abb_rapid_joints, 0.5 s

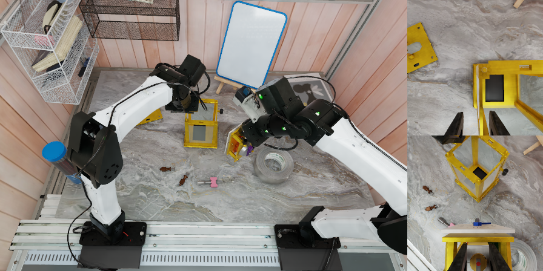R joints 41 72 75 -56 0 0, 245 -88 259, 44 40 -81, 66 -75 -1, 20. L joints -33 105 96 -57 -13 -29, 384 96 182, 44 -3 -90, -4 -100 1, 27. Camera -151 41 839, 54 -2 -84, 1 -100 2
T_ROB_R: MoveAbsJ [41.4,72.0,74.9,-56.2,0.2,0.4], vmax, fine, tool0;
T_ROB_R: g_MoveTo 19.9;
T_ROB_L: MoveAbsJ [-33.2,105.2,95.8,-57.4,-12.6,-28.5], vmax, fine, tool0;
T_ROB_L: g_MoveTo 27.2;

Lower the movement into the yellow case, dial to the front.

T_ROB_R: g_MoveTo 0.0;
T_ROB_L: MoveAbsJ [-32.8,106.9,92.9,-52.8,-12.0,-28.1], vmax, fine, tool0;
T_ROB_L: g_MoveTo 25.6;
